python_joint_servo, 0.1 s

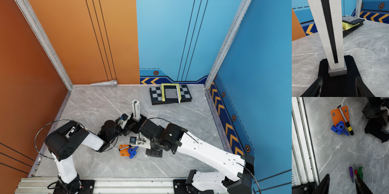R joints 59 71 69 -69 2 -26, 140 -85 202, 21 27 -94, 98 -12 19, 41. L joints -36 108 31 61 6 6, 353 32 85, 72 -64 -28, -68 -73 -8, 55. Camera -126 -66 896, 64 0 -77, 0 -100 0
right.servo_j([1.036, 1.234, 1.209, -1.197, 0.040, -0.455])
right.gripper.move(0.041)
left.servo_j([-0.621, 1.888, 0.541, 1.065, 0.097, 0.113])
left.gripper.move(0.055)

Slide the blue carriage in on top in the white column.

right.servo_j([1.041, 1.250, 1.260, -1.328, 0.070, -0.516])
right.gripper.move(0.040)
left.servo_j([-0.573, 1.742, 0.556, 0.819, 0.369, 0.222])
left.gripper.move(0.056)
